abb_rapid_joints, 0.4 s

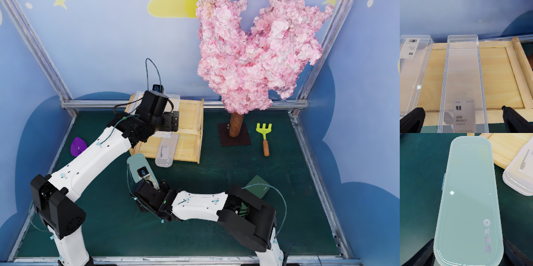R joints 65 112 72 -9 24 24, 267 115 71, 62 36 -70, 52 -85 1, 75. L joints -34 108 109 -43 -21 -18, 457 64 278, 78 -10 -61, -12 -99 0, 92. Camera -112 -62 890, 63 -1 -78, -1 -100 1
T_ROB_R: MoveAbsJ [65.5,112.2,72.0,-9.3,24.4,24.3], vmax, fine, tool0;
T_ROB_R: g_MoveTo 75.2;
T_ROB_L: MoveAbsJ [-34.3,107.9,109.1,-43.2,-21.1,-18.2], vmax, fine, tool0;
T_ROB_L: g_MoveTo 91.8;

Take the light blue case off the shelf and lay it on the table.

T_ROB_R: MoveAbsJ [67.9,114.5,68.9,3.9,11.2,10.0], vmax, fine, tool0;
T_ROB_R: g_MoveTo 34.4;
T_ROB_L: g_MoveTo 92.0;
